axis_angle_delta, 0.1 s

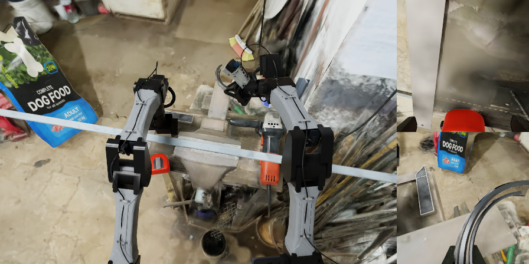R 574 -111 148, 47 66 -59, 82 -58 1, 17. L 458 146 53, -9 4 -100, -4 -100 -4, 92. Camera -24 28 906, 50 -2 -87, -7 -100 -1

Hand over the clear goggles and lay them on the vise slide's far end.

right position: -0.8 0.0 -2.8; rotation: -0.78 0.63 0.00 1.7; gripper: 1.1
left position: -2.7 0.5 -2.5; rotation: -0.17 0.82 0.54 10.3; gripper: 9.2
